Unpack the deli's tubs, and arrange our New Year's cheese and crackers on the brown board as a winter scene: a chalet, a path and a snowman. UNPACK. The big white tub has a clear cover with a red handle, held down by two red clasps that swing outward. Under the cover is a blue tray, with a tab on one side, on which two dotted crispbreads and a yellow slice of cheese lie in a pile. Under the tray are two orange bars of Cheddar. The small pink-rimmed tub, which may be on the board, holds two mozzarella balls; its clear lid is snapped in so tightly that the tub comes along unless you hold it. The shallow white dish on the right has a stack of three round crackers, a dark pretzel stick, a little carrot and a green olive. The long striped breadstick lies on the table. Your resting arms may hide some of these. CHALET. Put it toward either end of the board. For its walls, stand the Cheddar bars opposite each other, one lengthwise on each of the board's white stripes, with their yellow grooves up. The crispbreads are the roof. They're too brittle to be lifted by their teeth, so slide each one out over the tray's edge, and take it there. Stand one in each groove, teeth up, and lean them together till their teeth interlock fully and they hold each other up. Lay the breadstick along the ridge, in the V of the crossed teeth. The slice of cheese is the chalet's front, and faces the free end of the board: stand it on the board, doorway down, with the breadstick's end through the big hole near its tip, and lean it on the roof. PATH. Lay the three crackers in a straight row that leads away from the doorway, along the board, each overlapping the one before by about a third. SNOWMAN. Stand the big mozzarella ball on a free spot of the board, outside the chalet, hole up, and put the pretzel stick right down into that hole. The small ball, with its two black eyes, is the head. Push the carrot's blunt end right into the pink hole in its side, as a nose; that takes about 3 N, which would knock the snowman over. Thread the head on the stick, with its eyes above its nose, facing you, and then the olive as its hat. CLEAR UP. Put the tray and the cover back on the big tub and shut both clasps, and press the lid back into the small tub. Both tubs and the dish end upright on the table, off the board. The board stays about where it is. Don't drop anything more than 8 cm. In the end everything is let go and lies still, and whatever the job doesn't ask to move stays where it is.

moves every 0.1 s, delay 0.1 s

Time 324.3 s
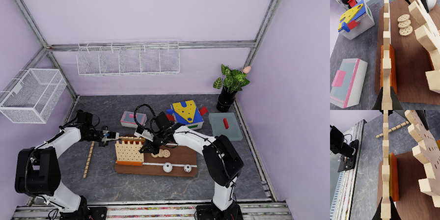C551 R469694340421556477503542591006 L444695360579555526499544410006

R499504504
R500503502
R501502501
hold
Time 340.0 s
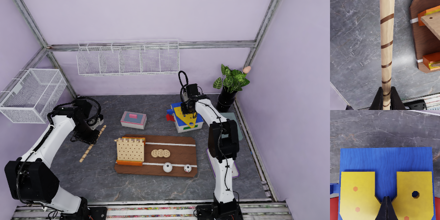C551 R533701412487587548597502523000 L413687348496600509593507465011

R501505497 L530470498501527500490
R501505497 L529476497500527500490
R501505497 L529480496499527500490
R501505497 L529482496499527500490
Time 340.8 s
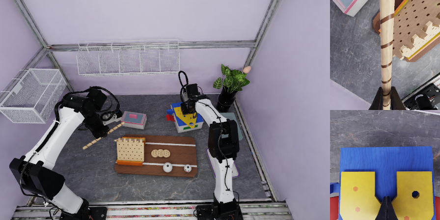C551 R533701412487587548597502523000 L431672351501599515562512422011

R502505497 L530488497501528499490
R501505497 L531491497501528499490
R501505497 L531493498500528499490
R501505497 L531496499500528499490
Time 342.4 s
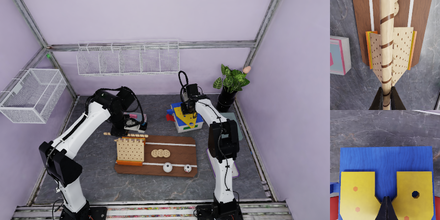C551 R533701412487587548597502523000 L454676353505599509494510401011

R501505497 L506512496495501499490
R501505498 L506509497496501498490
R501505498 L505506497497501498490
R502505498 L505504496497501498490
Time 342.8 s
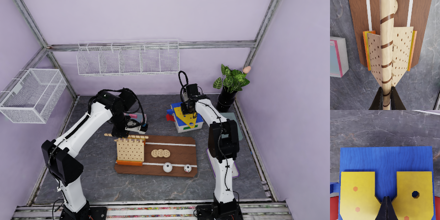C551 R533701412487587548597502523000 L454678353504600507494507400011

R502505498 L505504496497501498490
R501505498 L505504496497501498490
R501505497 L504504497498501498490
R501505497 L503503498
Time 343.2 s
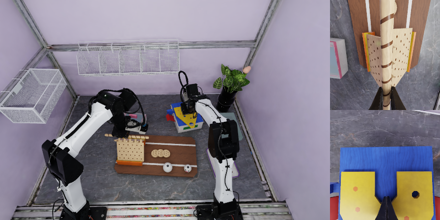C551 R533701412487587548597502523000 L455679352505600506494506400011

R501505497 L502502499
R501505497
R501505497
R501505497
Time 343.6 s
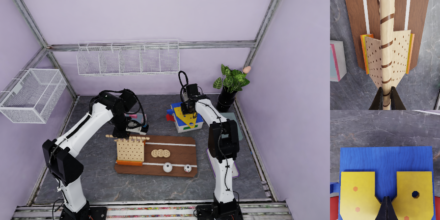C551 R533701412487587548597502523000 L456679352506600505493505400011

R501505498
R501505498
R501490499 L499500500
R501475501500500500500 L499502500
R501471503 L499502500
R499459506505500501500 L499502500
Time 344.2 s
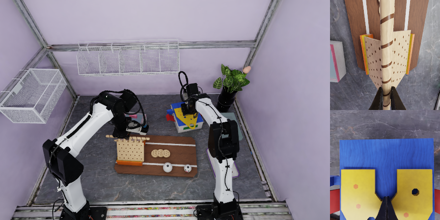C551 R534701408488590541597502523000 L456680352506600504493505400011

R497446510510501502500 L499500501501499499490
R496439513513501502500 L499500501
R496435511516507503514 L499500501
R497431508520512504511 L499500501501499498490
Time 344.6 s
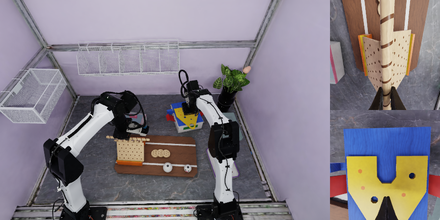C551 R535696404490593535597502523001 L456682351505600504493504400011

R496433506523519505523 L499500501
R495438506525523505513 L499500501
R495449508526526505516 L499498501
R496456513527528506509 L499496501502500497490
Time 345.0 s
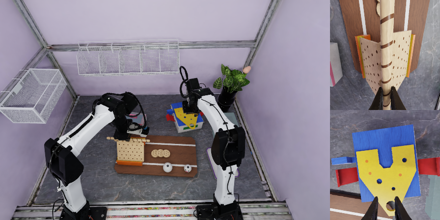C551 R534685397495591541600501509026 L456684351506600503493503400011

R498460516529529508506 L498494500502499498490
R498459518532529510500 L498493500
R498458518534529511500 L498492499
R497457519535529512500 L498492499
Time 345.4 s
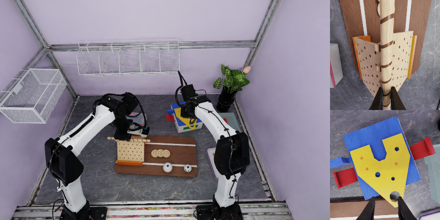C551 R535686391506587548599501486033 L456685352506600503493504400011

R496456520537528514500 L498492499
R496458520537528515500 L497493500
R496459519537527516500 L497496500
R495458519538527517500 L498499500
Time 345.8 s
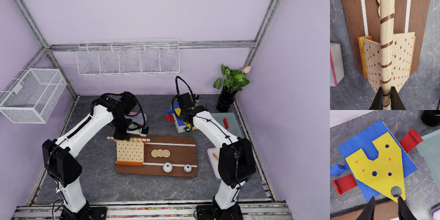C551 R535687387515580558593508465033 L456683351508600505493505400011

R495459517539526518500
R495459516539526519500
R495459515539525520500
R495459515540525521500
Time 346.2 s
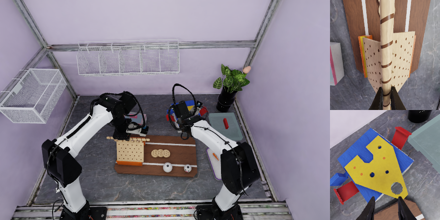C551 R535689384522571567583522449033 L456683351508600504493505400011

R496460513540524522500
R495461512540524522500
R495461512540523523500
R495462510540522524500
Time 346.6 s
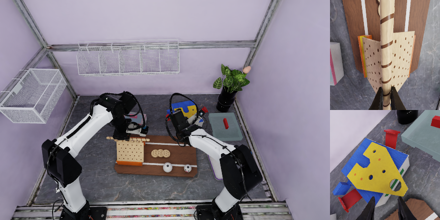C551 R535691381529560574570539441033 L456683351508600504493505400011

R496464508540521525500
R496464507540521526500
R495465507540520527500
R494466506540520527500
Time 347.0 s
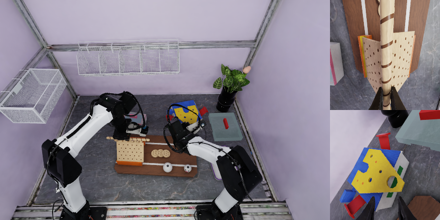C551 R535693378535549580555559440033 L456683351508600504493505400011

R495469505540519527500
R494472503539519527500
R495479502538518527500
R495484501537518527500
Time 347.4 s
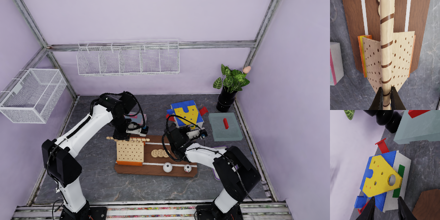C551 R535694375540536584536579450033 L456683351508600504494505400011

R495488500537517528500
R495489500537516528500
R496491501536515528500
R497490503533514526500
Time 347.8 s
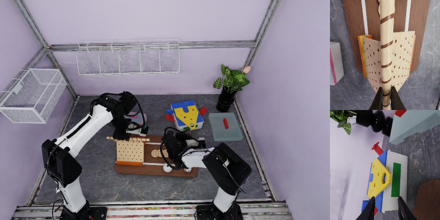C551 R535699372545526585518591463033 L456683351507600504494505400011

R497485506529511523500
R498483509525509519500
R498483511521506515500
R499485512517505513500
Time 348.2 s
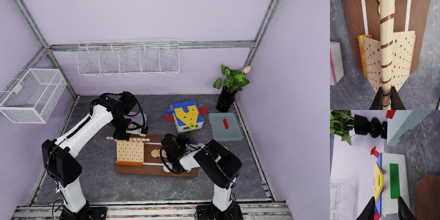C551 R535702372549519585504597476033 L456683351507600504494505400011

R500486512515505511500
R501486512514504510500
R501488513514504510500
R500489513514503509500
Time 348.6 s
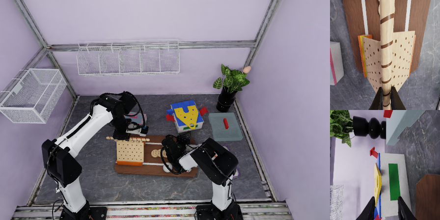C551 R535704373549518585501598479033 L456683351507600504494505400011

R499487511513503508500
R497484509512502508500
R496481509512502508500
R496482508511502508500
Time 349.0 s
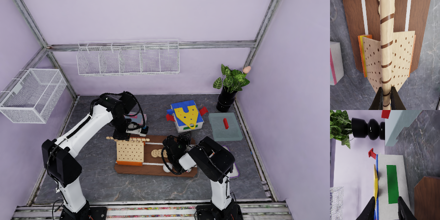C551 R536705374550517585500598481033 L456683351507600504494505400011

R497482508511502508500
R497482508511502508500
R497483508510502507500
R497484507509502507500
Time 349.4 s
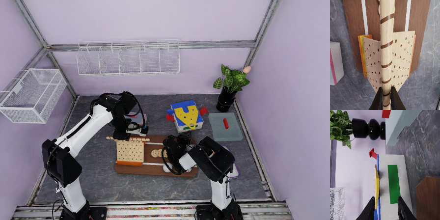C551 R536704374550516585498598483033 L456683351507600504494505400011

R497486506508502505500
R498490504506501504500
R499494502504501503500
R500498500
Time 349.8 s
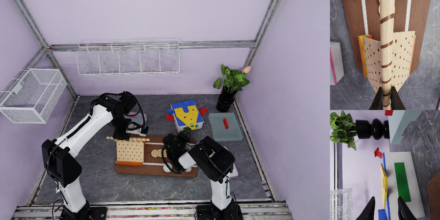C551 R535701376550512585494599489033 L456683351507600504494505400011

hold
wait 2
R503503502 L500499500
R507504504500501500500 L500498500
R509505507 L500498500
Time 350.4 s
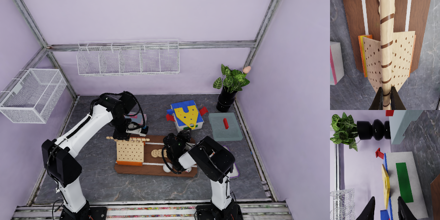C551 R536700376551512585492599491033 L456683352508600505494505400011

R507505508
R504504507498499499500
R501503508
R500502509498497499500
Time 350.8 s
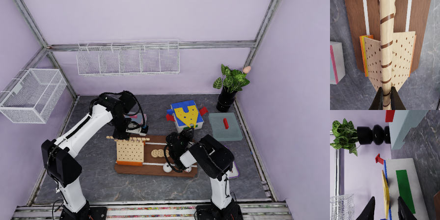C551 R540701378554511583492599492033 L456682352508600505494506400011

R500503509498497499500
R498503507498497499500
R495502506499496500500
R494502505499496500500
